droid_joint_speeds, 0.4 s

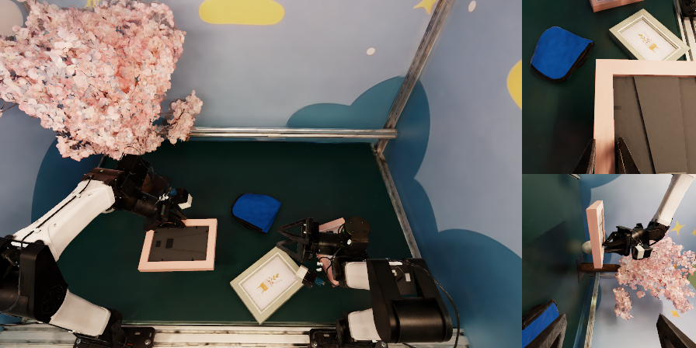R joints 2 81 13 67 -81 -91, 220 -133 177, 12 99 0, 1 0 100, 84. L joints -9 88 69 -61 42 75, 275 151 166, 2 -67 -74, -100 -4 0, 21. Camera -130 -75 868, 64 0 -77, 1 -100 0

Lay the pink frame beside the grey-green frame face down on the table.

[0.00, 0.01, 0.00, 0.02, 0.00, 0.00, 0.10, 0.48, 0.01, -0.27, -0.13, -0.03, 0.65, 1.00]
